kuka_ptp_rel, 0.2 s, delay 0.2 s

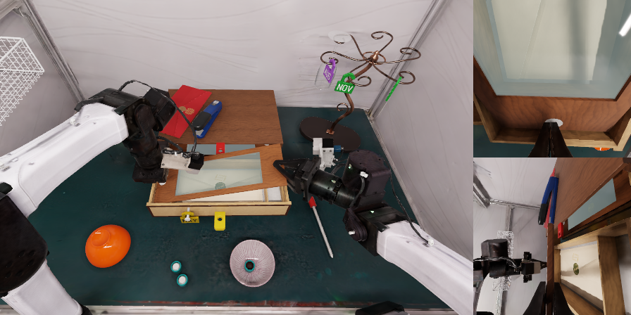R joints 14 69 33 20 -39 71, 321 -119 210, 59 78 -21, 1 -27 -96, 6. L joints -22 104 93 -75 1 66, 323 170 148, 5 -3 -100, -100 -2 -5, 0. Camera -20 -4 688, 61 -3 -79, 0 -100 3

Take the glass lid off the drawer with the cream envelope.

R: PTP_REL {A1 -0.02, A2 0.11, A3 0.13, A4 -0.10, A5 0.02, A6 -0.11}
R: GRIP(0.0)
L: PTP_REL {A1 0.03, A2 0.18, A3 2.09, A4 -2.20, A5 0.06, A6 -0.09}
